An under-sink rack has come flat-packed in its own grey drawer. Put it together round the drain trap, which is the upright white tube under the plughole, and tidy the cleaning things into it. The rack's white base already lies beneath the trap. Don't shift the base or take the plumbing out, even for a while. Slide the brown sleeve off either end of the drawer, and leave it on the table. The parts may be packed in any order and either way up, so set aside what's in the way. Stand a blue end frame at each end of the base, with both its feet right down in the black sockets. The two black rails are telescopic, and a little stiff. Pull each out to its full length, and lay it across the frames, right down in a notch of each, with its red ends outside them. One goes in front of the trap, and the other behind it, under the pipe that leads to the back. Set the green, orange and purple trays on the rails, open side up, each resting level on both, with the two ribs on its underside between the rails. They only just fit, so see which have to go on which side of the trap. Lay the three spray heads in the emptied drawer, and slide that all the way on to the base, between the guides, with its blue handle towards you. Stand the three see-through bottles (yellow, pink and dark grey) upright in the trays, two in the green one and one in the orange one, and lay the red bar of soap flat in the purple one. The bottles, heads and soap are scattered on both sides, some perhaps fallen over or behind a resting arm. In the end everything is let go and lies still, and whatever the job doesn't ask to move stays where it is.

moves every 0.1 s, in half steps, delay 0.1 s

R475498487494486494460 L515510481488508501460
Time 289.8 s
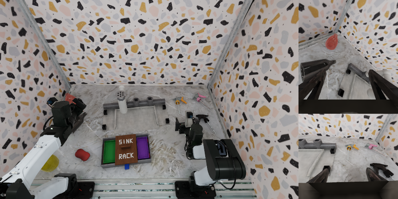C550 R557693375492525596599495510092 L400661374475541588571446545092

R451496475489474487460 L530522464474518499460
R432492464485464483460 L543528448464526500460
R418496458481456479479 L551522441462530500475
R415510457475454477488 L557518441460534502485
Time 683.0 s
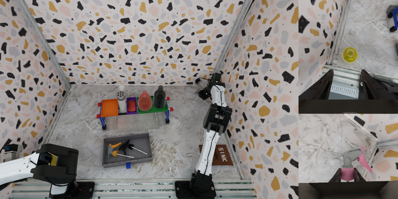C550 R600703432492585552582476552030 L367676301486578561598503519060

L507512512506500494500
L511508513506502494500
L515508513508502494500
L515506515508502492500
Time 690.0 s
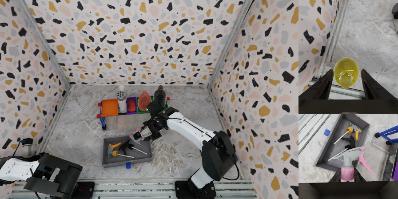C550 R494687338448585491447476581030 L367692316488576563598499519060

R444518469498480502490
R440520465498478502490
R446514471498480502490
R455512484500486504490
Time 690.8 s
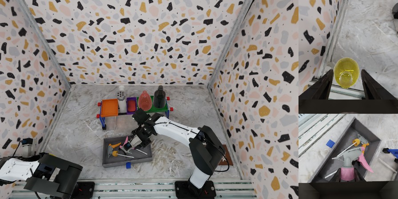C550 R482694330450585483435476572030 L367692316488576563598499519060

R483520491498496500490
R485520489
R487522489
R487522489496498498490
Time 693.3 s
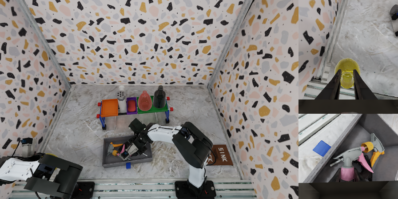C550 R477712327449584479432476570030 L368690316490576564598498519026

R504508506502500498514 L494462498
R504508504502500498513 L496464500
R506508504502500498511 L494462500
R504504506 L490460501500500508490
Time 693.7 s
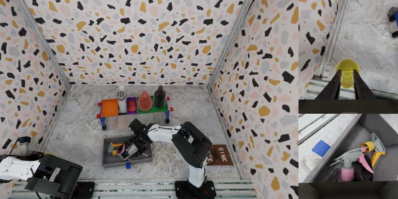C550 R477713326450584479432477570042 L368687316491577563598497519026

R502500506 L492462500500500506490
R500498506 L492464500500500506490
R500498504 L492466500500500506490
R500498504 L492474500500500506490
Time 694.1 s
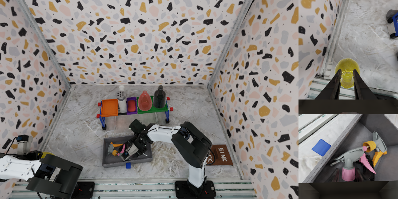C550 R477713326450584479432477570042 L368683316490577563598497519026

L492478500500500506490
L492482500500500506490
L490482503502500508490
L490482503502500508490
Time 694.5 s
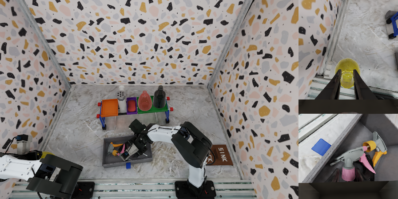C550 R477714327450584479432477569042 L368683316491577563598496519026

L490482503502500508490
L490484503500500508490
L492488502500500506490
L496494500
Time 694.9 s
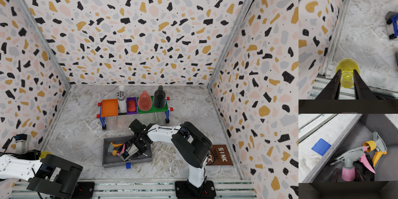C550 R477714327450584479432477569042 L367681316490577563598498519026

hold
hold
hold
hold
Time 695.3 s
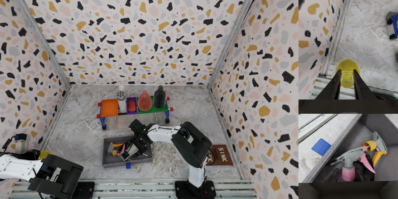C550 R477714327450584479432477569042 L367680316489577563598499519026

hold
R498468500 L521490517500508502490
R498438500 L544478534500518502490
R498408502 L563470547502524500490
R498414502 L550476531500514496490
R503420488 L552480529498512492490
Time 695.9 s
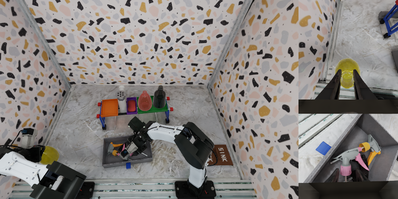C550 R476706327450584480432476569042 L373677322493576565600503507026

R510432471498502496500 L556482531497514490490
R512428465496504496500 L566476540498518492490
R506436472 L550482527498510494490
R503452480498514502500 L548480527496510494490
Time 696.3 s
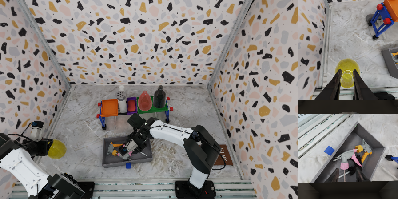C550 R477697325449584480432475569042 L383673329503576565600502493026

R503474486496524504500 L548480531496510494490
R503486488496532504500 L558474541496516494490
R501492490496526504500 L540482530496508494490
R496490494498528506500 L536482532498508496490
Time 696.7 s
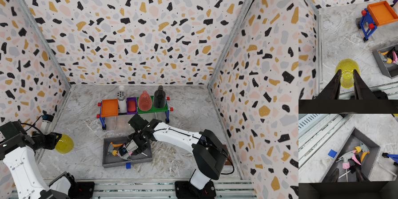C550 R478693323447583484439475575042 L393668334511576564598501481026

R494490496499532510500 L538482538496510498490
R496490494499536510500 L553474549498516498490
R494486498499530510500 L534478540500510500490
R490482503501530512500 L530478542500506500490
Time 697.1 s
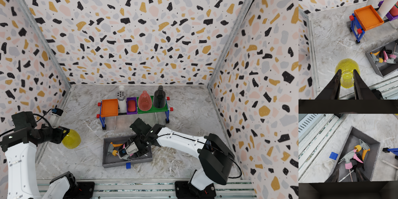C550 R478693321444582490450475583042 L402665340520577561595500469026

R490486501501532512500 L537476546500510500490
R494488494501536512500 L551470557500516500490
R492486498501528512500 L535476546502510500490
R492484502501530514500 L533478546502510502490
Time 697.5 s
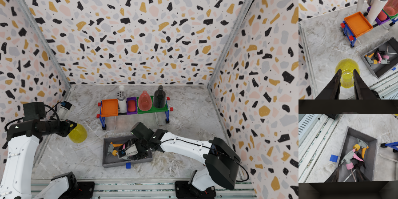C550 R478693319441580497462474589042 L411661346526577558591499459026

R490484505501534514500 L539476548502512502490
R492486498501536514500 L553470557502518502490
R490484501501530514500 L539478546502512500490
R492484504501532514500 L537478546502512500490
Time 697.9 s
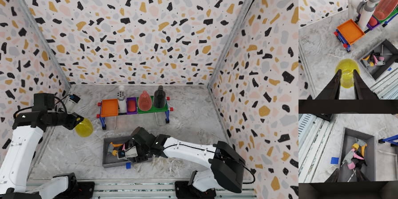C550 R478693317438579505474474593042 L419657352532577555586500450026

R492484502501536516500 L543478550500514500490
R492486498501538516500 L557472559500520502490
R492484502501530514500 L544484544500516500490
R490482507501532516500 L540486540498516500490
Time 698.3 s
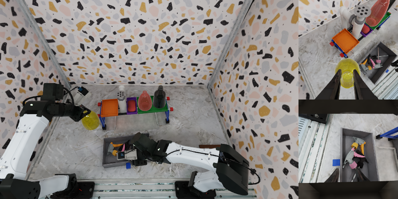C550 R478693315437577513488474596042 L428652360538576552580500441026

R492482506503536516500 L544484542498518500490
R494486496503538518500 L559476555498524500490
R494484502503532516500 L548488539498520500490
R494482506501536518514 L544496540496520500490
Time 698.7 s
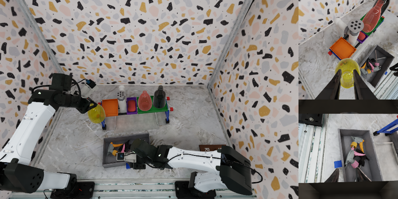C550 R478694313437575521500474596042 L435647368542576549575501434026

R492482506501540518514 L543498546496520500490
R494482498501540520508 L551494559496524500490
R494484498501542520500 L540512572496518498490
R496482502501544520500 L524526575494512498490
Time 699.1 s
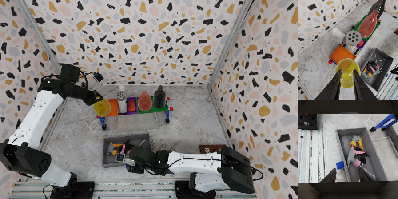C550 R478695311439573529515474596055 L442645376546576546569502427026

R496482504501546522500 L510534580494506498490
R498484508503538518500 L507526560496506498490
R500488506501544520500 L506520532
R500492502501550520500 L501512510
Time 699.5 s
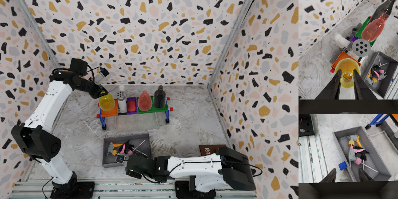C550 R478694309440570539531475592055 L445648387547577543567500425026

R500496494501556522500 L500504504
R502498496501562522500 L500506504
R504490502501566524500 L498506506
R502482504501570526500 L498508506
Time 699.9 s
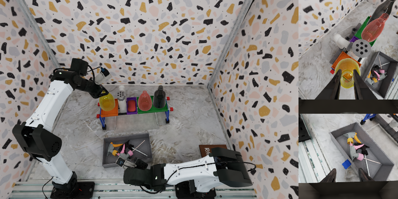C550 R478696305447568550550477584055 L445648387548577542566500425026

R502478504502570528500 L498508506
R506482504501568526500 L498508504
R512488505503568524500 L498506502
R514490505505568522500
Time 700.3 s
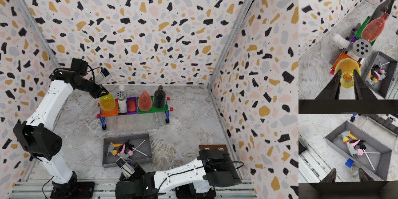C550 R477696303457565563573484567055 L445649388549577541565499424026

R516490503505566522500
R518490503505566522500
R522490503507564520500
R522490503509564520500
